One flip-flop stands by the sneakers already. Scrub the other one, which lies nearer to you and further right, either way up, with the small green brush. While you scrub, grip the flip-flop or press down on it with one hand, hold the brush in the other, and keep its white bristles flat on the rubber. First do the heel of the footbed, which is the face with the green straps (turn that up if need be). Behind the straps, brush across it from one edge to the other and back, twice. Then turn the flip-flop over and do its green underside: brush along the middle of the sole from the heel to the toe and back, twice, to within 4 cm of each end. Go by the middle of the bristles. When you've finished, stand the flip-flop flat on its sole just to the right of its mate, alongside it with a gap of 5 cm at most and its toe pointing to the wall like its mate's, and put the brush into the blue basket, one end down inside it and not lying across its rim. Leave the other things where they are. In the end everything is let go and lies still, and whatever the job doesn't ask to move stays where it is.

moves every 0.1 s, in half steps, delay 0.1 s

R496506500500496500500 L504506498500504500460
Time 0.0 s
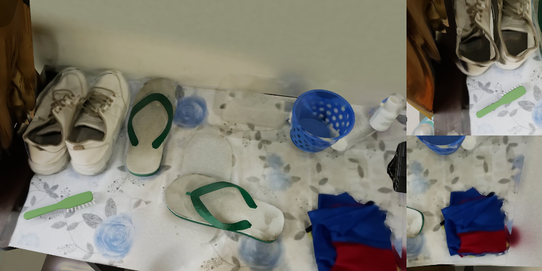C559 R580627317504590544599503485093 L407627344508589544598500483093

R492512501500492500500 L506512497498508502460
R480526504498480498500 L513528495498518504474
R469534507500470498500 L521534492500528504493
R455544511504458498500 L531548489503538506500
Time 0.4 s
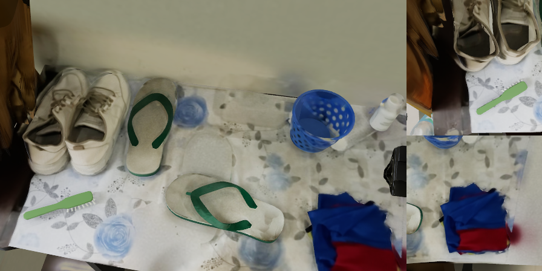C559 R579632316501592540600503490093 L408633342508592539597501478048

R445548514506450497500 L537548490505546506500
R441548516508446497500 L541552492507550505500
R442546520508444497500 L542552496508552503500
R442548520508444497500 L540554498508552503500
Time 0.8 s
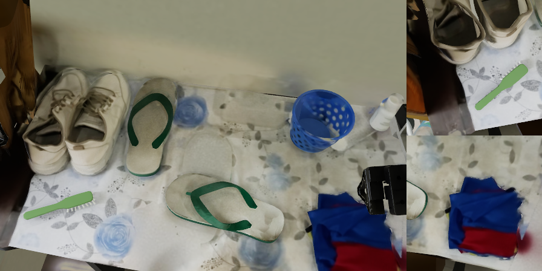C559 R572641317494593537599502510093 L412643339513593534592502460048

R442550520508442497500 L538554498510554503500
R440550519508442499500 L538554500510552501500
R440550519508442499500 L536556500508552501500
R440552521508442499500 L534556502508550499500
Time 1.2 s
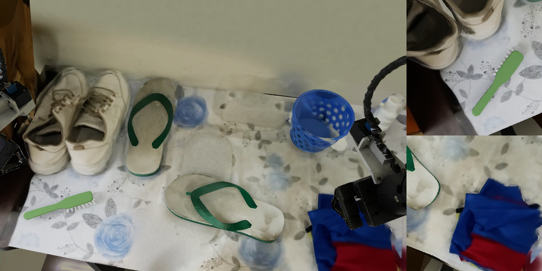C559 R563653318485593532592501539093 L417656336519594527578503437048

R440556521506442501500 L534558502506550499500
R440560521502442502500 L532562503506550497500
R440562519502442502500 L534566502504552496500
R437562517502442502500 L534570500502550496500
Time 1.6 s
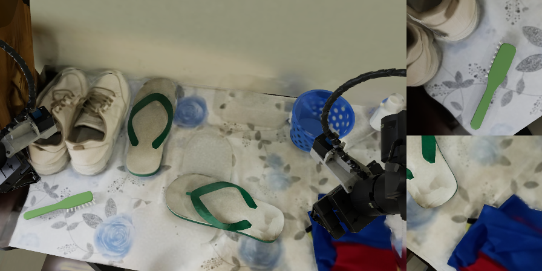C559 R555663320478594526578501563093 L420667334524595521562502421048

R439562513502444502500 L536568500499550494500
R455538511502458504500 L528542503503538494500
R457536511502462504500 L525532505503532494500
R459532508502464504500 L523524504503528494500
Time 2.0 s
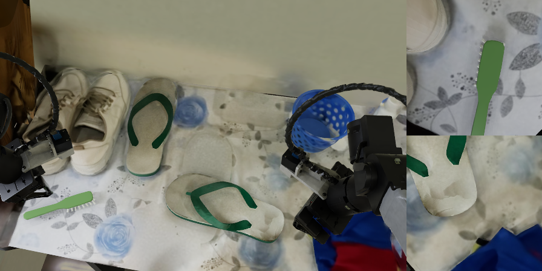C559 R549671322474594520563500578093 L423677334527595515546501411048

R454538505500464504500 L524528499499526492500
R466530500498472504500 L520522496499520492500
R470524499498476504500 L518514496499516492500
R472520499499478506500 L516508496499512494500
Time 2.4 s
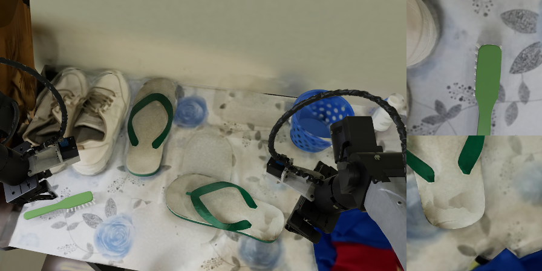C559 R546676323473595517552499586093 L424681334529595512538500407048

R470522497497478506500 L516508496499510494500
R471522495497480506500 L515508494497510494500
R471520493496482504500 L513508493497508494500
R475516491496484504500 L513506493497506494500
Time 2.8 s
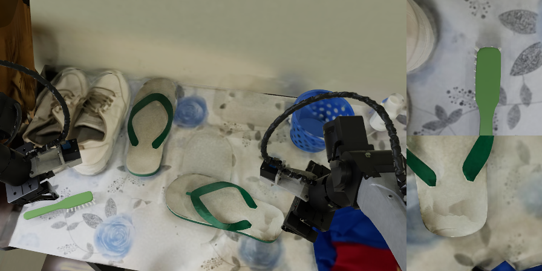C559 R544679324472595515545499589093 L425682334529595512535501406048

R475516493496486504500 L513504493497506494500
R477518492494486505500 L511502493497506492500
R479518490494486505500 L512502495497504494500
R481514490495488507500 L512502495497504494500
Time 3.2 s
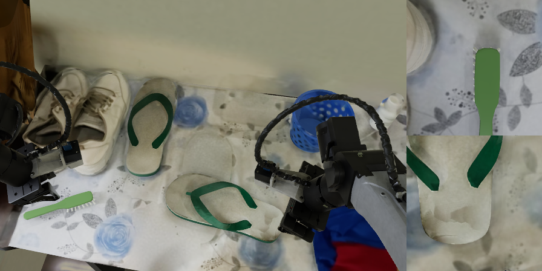C559 R542681324471595513540499592093 L425682334530595511533501406048

R483508490495492507500 L510502495497502494500
R485504490495494507500 L506502495
R485504488495494507500 L504500498
R485504490495494507500
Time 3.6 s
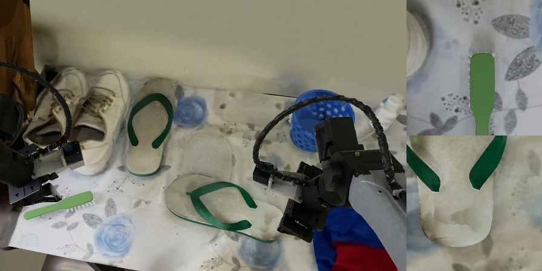C559 R541681324471595513539499592093 L427682333532594510533499405048

R487504489494496505500
R491504489496498502500
R495502492
R499500494
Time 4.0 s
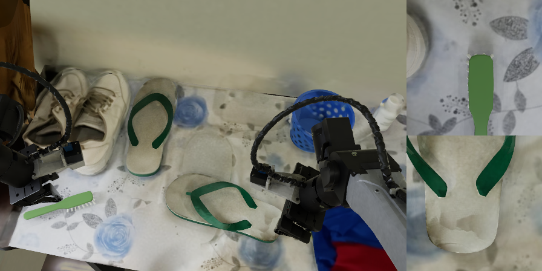C559 R540682323469594511537501593093 L427682333533594510533499405048

hold
hold
R513524491 L504516498
R524550483 L508534497
R525548485 L508536497
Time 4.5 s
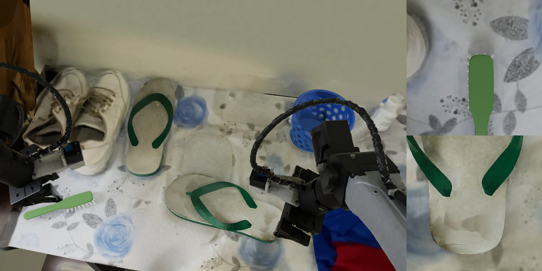C559 R540686320469595508536504593093 L427684333533594510532498405048

R522550502 L510538501
R516554516510500501500 L511534509
R514546517508500501500 L509526509
R506540519506500501500 L509528509
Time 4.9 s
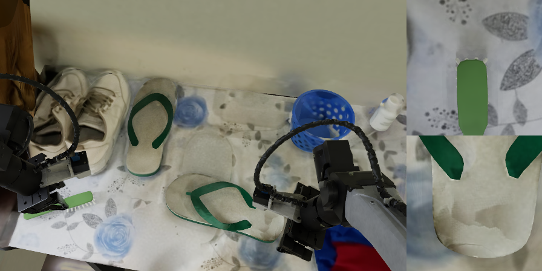C559 R542694317469595507536505593093 L428690331533594508531497405048

R497530526508500501500 L509530511
R481522530508500501500 L509532509
R475516527506502499500 L507528509
R474508523 L503516514
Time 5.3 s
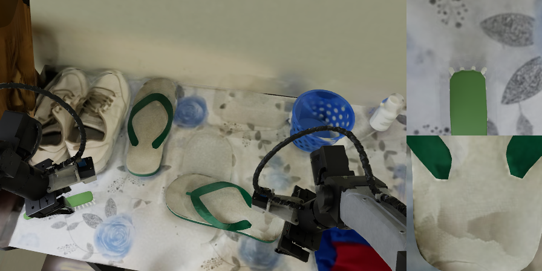C559 R540699319468594508535504594093 L430695331533594508531497405048

R478502522504504500500 L503510514
R484502524504506500500 L501510508
R484502524 L500510504
R482500524 L500510502
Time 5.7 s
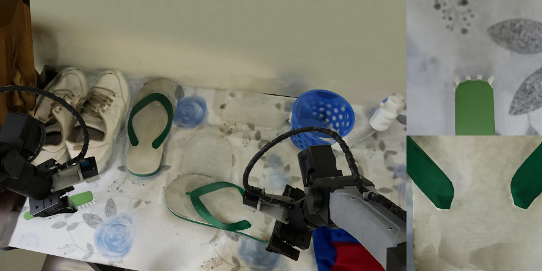C559 R537700320467594508536504593093 L431696332533594509531498405048

R486498524 L500508504
R486496524 L498508504
R487496526 L498510502
R487498526506502497500 L498510502
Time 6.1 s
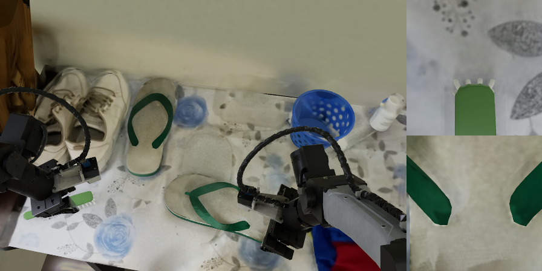C559 R535700320467594508536505593093 L431697333534594509531498405048

R491498525506502497500 L498508502
R498498522504502498500 L498504502
R500496522 L496504502
R500496520 L496504500
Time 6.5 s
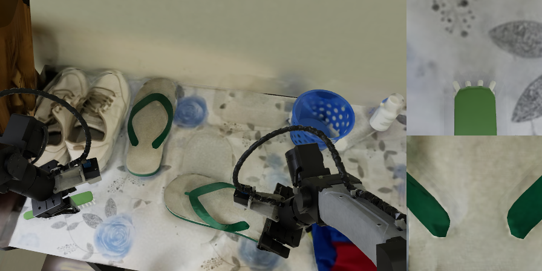C559 R533700321467594508536504593093 L431697333534594509531498405048

R502498518 L496504500
R502496518 L496502500
R502498516 L496502502
R503498512
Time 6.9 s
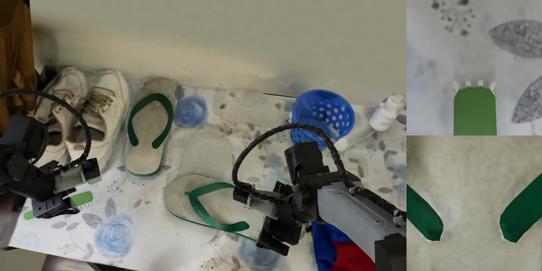C559 R533700323467594509536504593093 L431698333533594510532498405048

R503500506
R502500504
hold
hold
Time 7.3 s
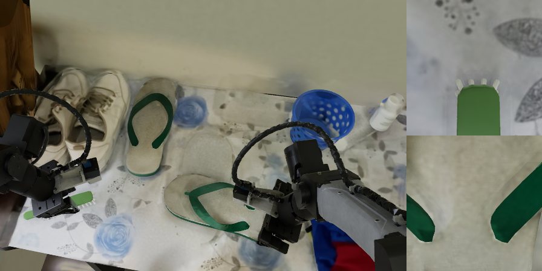C559 R533700323468594509536503593093 L431698333532594510533499406048

hold
hold
R500500502502500500460 L500500500498500500460
R500500500502500500460 L500500500498500500460
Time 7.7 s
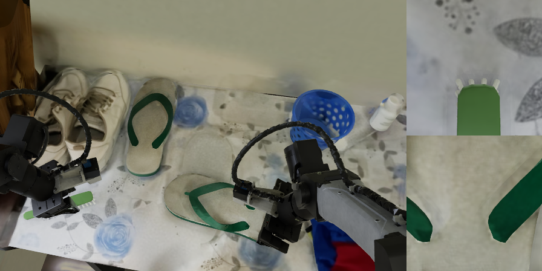C559 R533700323468594510536503593076 L431698333532594510533499406027

R500500502502500500460 L500500500498500500472
R500500500502500500460 L500498500500500500475
R500500500500500500460 L502498500500500500475
R500500500500500500460 L500498500500500500475
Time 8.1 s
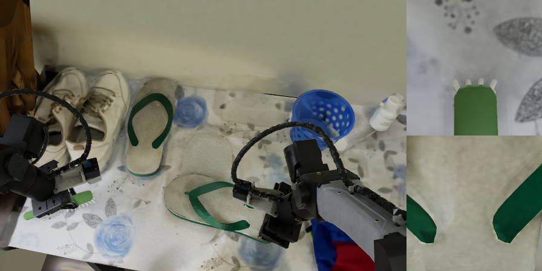C559 R533700324468594510536503593073 L431698333532594510533499406025

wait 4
R500492500 L500492498
R500484500 L500484496
R502464500 L505468493
R504444498502502500490 L509452491
R511426491504506502490 L528442495504496500490
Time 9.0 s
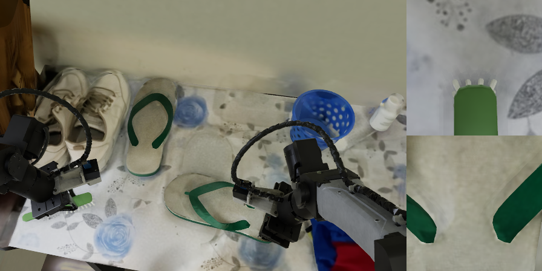C559 R534699323469595509537503593073 L431697331532595508532497405025

R518416482506508503490 L540440500504494500490
R535422468507514505490 L559454502504490500490
R547434455505520506490 L569464505502486500490
R558450441505524508490 L575470508502482500490
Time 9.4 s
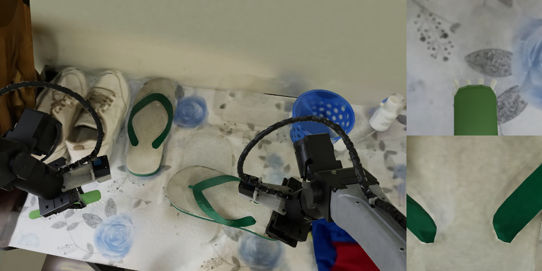C559 R538687322470594517542497591073 L441690329531595508531497405025

R559464427501526508490 L578470516504478500490
R556468426501524508490 L579474520504476500490
R553466430503524510490 L579478522504476500490
R551464432505522512490 L581476524506476497490
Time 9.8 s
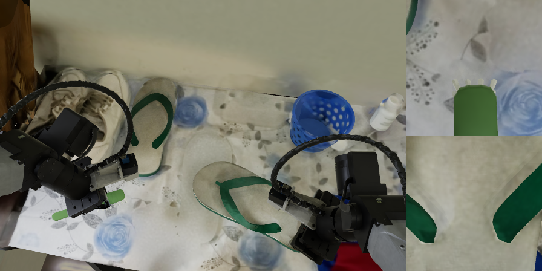C559 R548682314473593524554494584073 L452687329529595508535497406025

R547466431505520512490 L583474527506476497490
R537470434505516513490 L584474529508476495490
R528474439503512514490 L584474531508476495490
R513482450501506514490 L580480536506478497490
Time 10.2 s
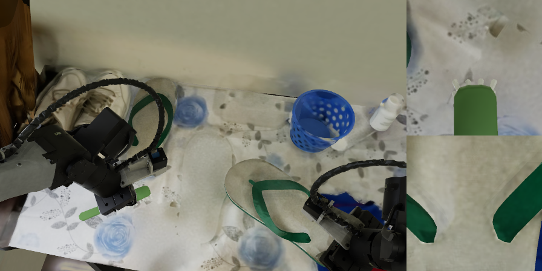C559 R559676305477591533567490574073 L466685330528595510542498409025

R500488462501500514490 L581484542506478497490
R489494473501496512490 L576494552506480497490
R484496482501494512490 L570500555506480497490
R481496488501494512490 L567504561506482497490
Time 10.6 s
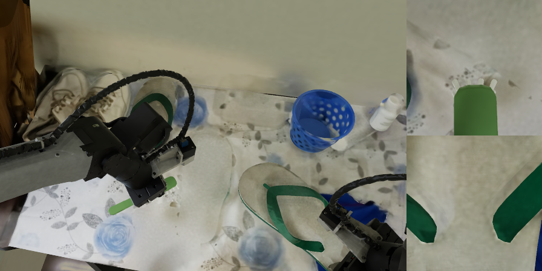C559 R563674301477591534569491571073 L480684335527595513549498413025

R481496492501496512490 L569504563506482497490
R483496492503496512490 L571502563506484497490
R483496494503496510490 L571502561506484497490
R485496494503496508490 L571504559504484500490
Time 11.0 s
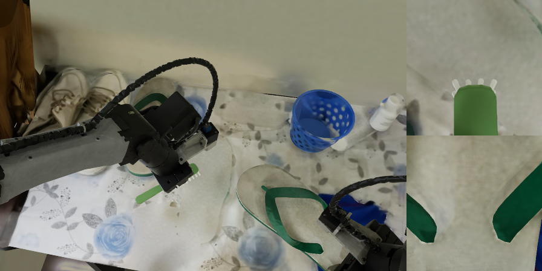C559 R562674300475591534569492572073 L490686343526595515555499416025

R490496497501498506490 L569506559504484500490
R494498499 L564508557504484500490
L556510550504486500490
L538508536502488502490
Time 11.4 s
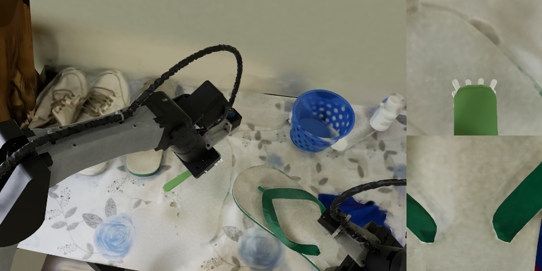C559 R560674300472590535568493573073 L502688352526595518560499420025

L529512529502490502490
L523516526502492502490
L521520526504494502490
L514516521504494500490
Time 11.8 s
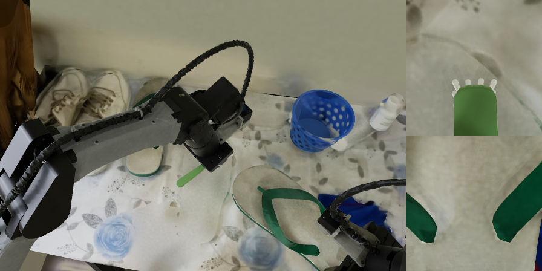C559 R560674300472589534568494573073 L508691356524595518563499422025

L510514515
L510512515
L510514517506498499490
L510520517506498499490
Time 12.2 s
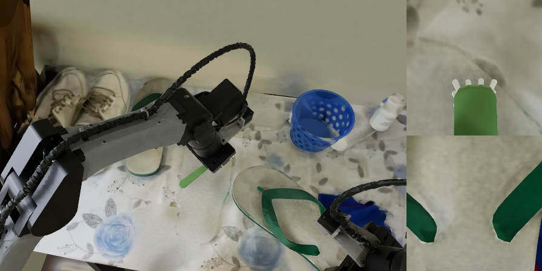C559 R560674300472589534568494573073 L508693356524596518564499423025

L512518517506498497490
L512514519508498497490
L512512517508498495490
L510512515508498497490
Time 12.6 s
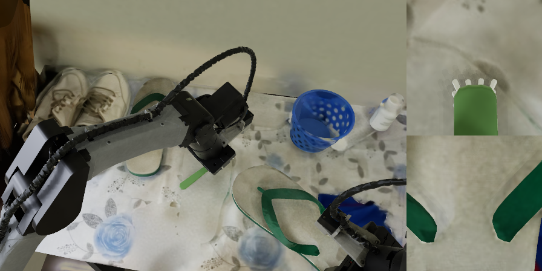C559 R560674300472590534568494573073 L508695356523596518564499423025

L507512513506498497490
L503512512
L503514510
L503514510
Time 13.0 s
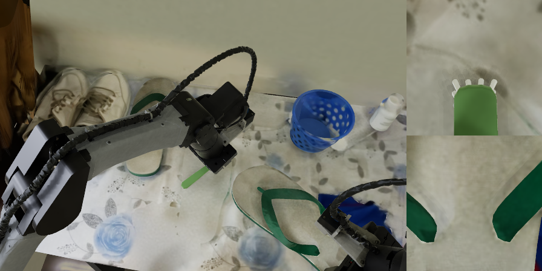C559 R560674300472590534568494573073 L509695357524595519564499423025

L503514510
L501514508
L499508506
L498502504
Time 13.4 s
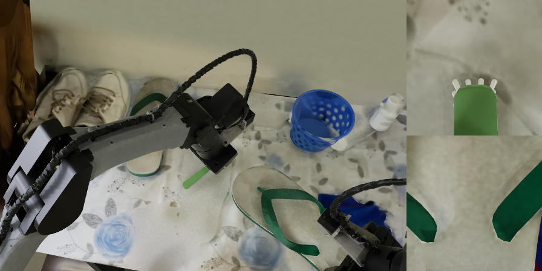C559 R560674300472590534568494573073 L509697358524595520564500424025

hold
hold
hold
hold
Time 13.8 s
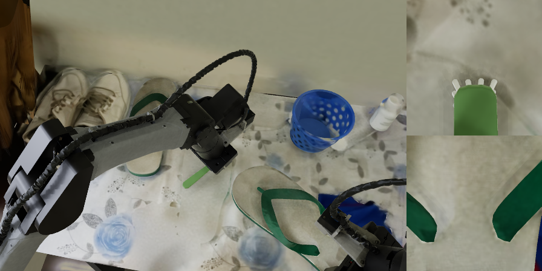C559 R560674300472590534568494573073 L510697358524595521565500424025

L500500500500500500525
L500498500500500500525
L500498500500500500522
hold
hold
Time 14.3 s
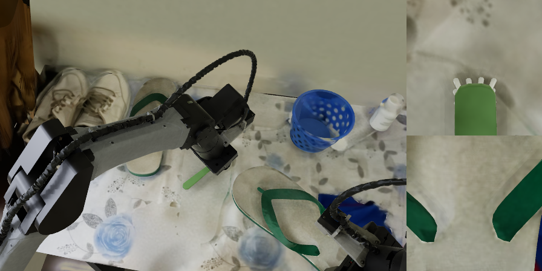C559 R560674300472590534568494573073 L510697358524595521565500424049

hold
L498492498
L498484498
L498462496
L496442496
L495422494504506496500
L499404494507510491500
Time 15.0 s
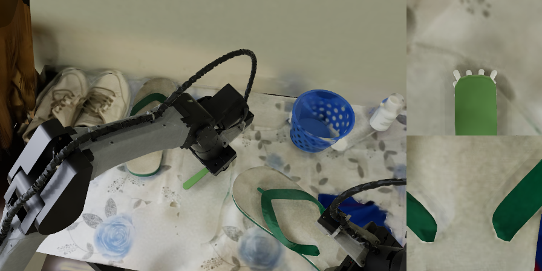C559 R560674300472590534568494573073 L509695357522596519565500424049

L500406486510520485500
L500412480516530480500
L501432472520540476500
L509446473523546471500
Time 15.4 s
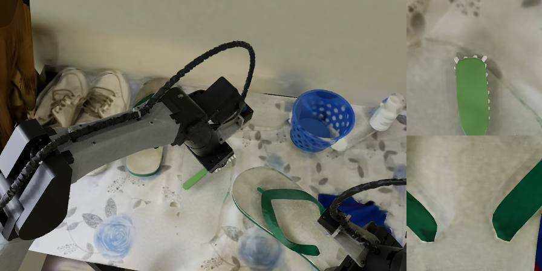C559 R560674300472590534568494573073 L506688354527594521557501418049

L520452478529550467500
L526448483532552464500
L529440487536552462500
L531434491540550460500
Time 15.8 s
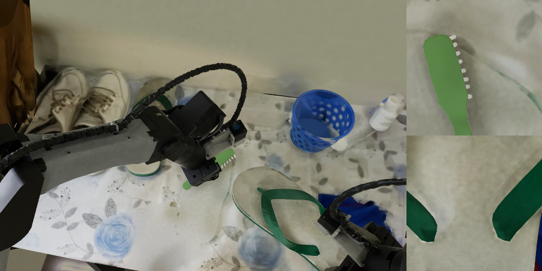C559 R560674300472590534568494573073 L504689348540589521538504408049

L529432491542550459500
L527434491544548459500
L527434493546548461500
L527434493548548461500
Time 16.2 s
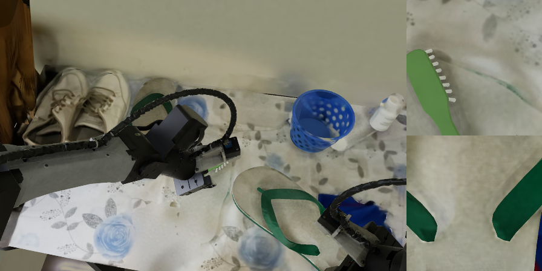C559 R560674300472590534568494573073 L504688344553582522521513403049

L529432491550548460500
L527430489550546462500
L525428487552544462500
L525426487552544462500
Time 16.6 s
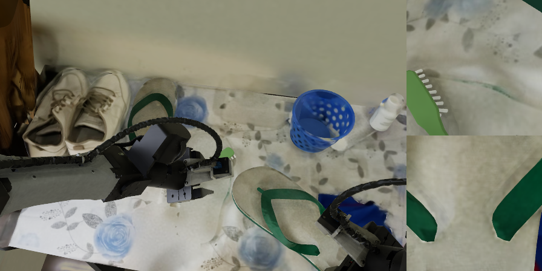C559 R560674300472590534568494573073 L504687340568570523502530405049

L523428488554544462500
L521428488556542464500
L518428484558542464500
L518426482559540466500
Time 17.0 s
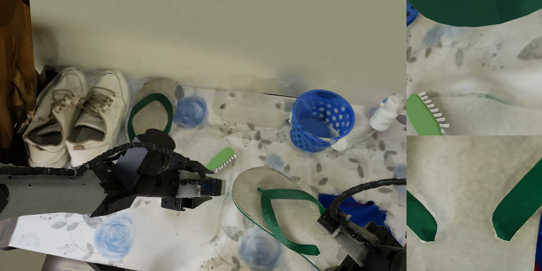C559 R560674300472590534568494573073 L504687337577559522490546412049

L518424482561540465500
L518424482561538465500
L514426480563538465500
L512430481563536465500
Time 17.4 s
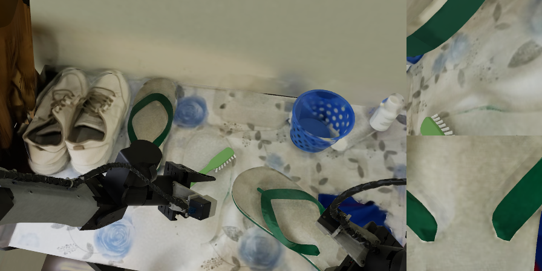C559 R560674300472590534568494573073 L505684333587545520481568429049

L510436479561536467500
L510444477561534469500
L507454475562532473500
L505460471562532473500
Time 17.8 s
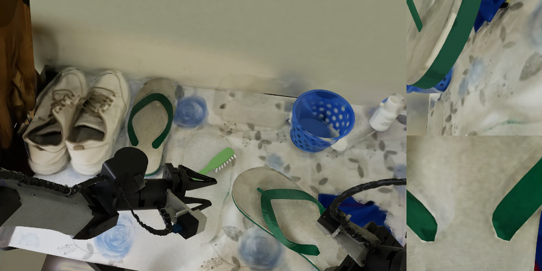C559 R560674300472590534568494573073 L505680330594530516481585451049

L503460472562530473500
L503460472562530473500
L501458472563528473500
L499458472563526473500
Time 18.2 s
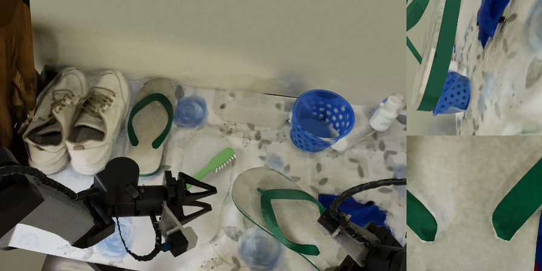C559 R560674300472590534568494573073 L505679327597520511484595472049

L503460472560524474500
L505462473556522476500
L512466479546518479500
L514468480534514482500
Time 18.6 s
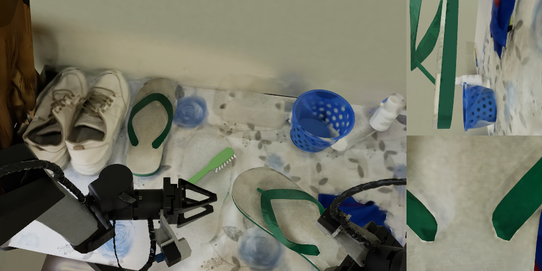C559 R560674300472590534568494573073 L506677324599510506490599497049

L518472484527512485500
L519472488521510488500
L521474490517508490500
L521476494513508491500
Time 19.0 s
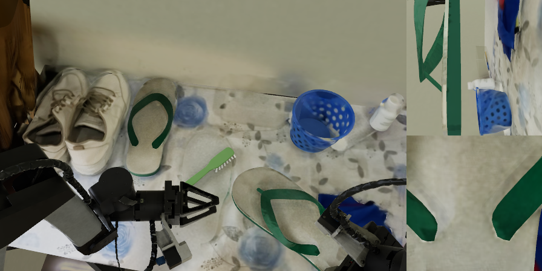C559 R560674300472590534568494573073 L507676323600505503494600507049

L517480494509506493500
L514482497507506493500
L510484495508504495500
L508484497508504495500
